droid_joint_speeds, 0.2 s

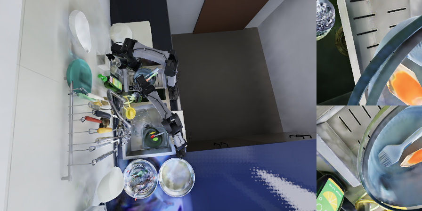R joints -22 97 102 -92 -2 101, 285 -333 229, 6 3 -100, -84 55 -3, 40. L joints -62 121 104 -47 3 -55, 233 -227 123, 15 -39 -91, -17 -91 37, 8. Camera 154 74 1065, -1 -16 -99, -100 9 0

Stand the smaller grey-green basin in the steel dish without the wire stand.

[-0.01, -0.23, 0.20, 0.02, 0.13, -0.58, 0.57, 0.00, 0.00, 0.00, 0.00, 0.00, 0.00, 1.00]
